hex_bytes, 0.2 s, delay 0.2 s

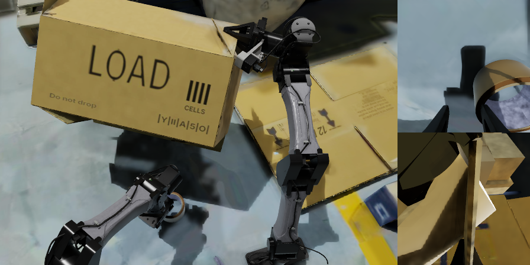R 78 538 647, -96 -12 26, 12 -99 -1, 4. L -133 998 282, -2 100 -3, 56 4 83, 41. Camera 1061, 0 85 52, 100 0 0

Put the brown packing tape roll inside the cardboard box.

800800800800800800FFF7FF8058018008008008A2
